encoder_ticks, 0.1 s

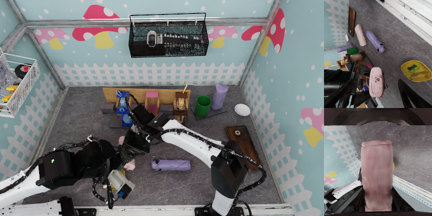R joints 49 99 85 -47 -32 60, 208 72 176, -15 65 -75, -10 -76 -64, 44. L joints -64 59 62 -53 -5 81, 137 60 222, 35 -53 -77, -48 61 -63, 91. Camera -116 -70 882, 61 0 -79, -1 -100 0
2607,3175,3015,1508,1686,2729,44,1318,2718,2748,1441,1990,2969,91

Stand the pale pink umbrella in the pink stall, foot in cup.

2607,3175,3015,1508,1686,2729,0,1321,2715,2745,1446,1997,2975,87
